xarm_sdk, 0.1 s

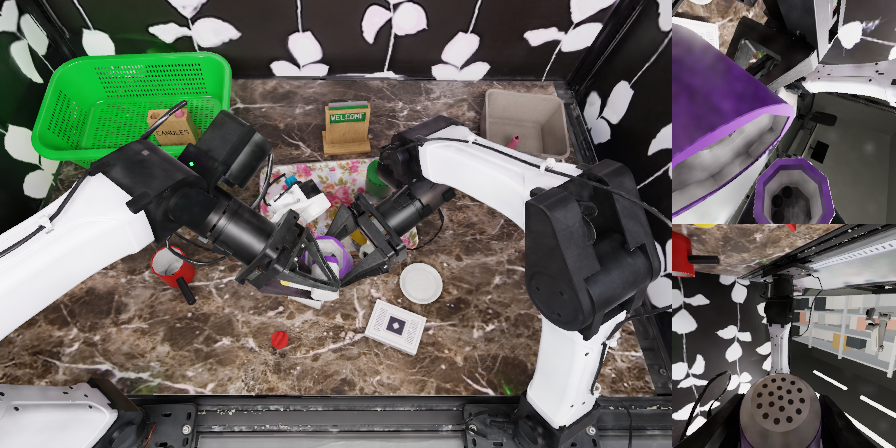R 207 -6 184, -56 80 -22, -82 -58 0, 52. L 152 9 251, -40 -79 -46, 0 -50 86, 31. Camera -3 -2 719, 45 -1 -89, 0 -100 1
right.set_servo_cartesian([207.2, -5.6, 183.8, 179.8, 77.1, -55.1])
right.set_gripper_position(470)
left.set_servo_cartesian([151.8, 8.9, 250.9, 118.0, 11.7, -20.7])
left.set_gripper_position(278)

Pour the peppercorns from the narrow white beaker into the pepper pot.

right.set_servo_cartesian([207.1, -5.7, 183.8, 179.5, 77.1, -55.3])
right.set_gripper_position(362)
left.set_servo_cartesian([153.9, 9.8, 262.9, 115.2, 18.8, -20.9])
left.set_gripper_position(173)
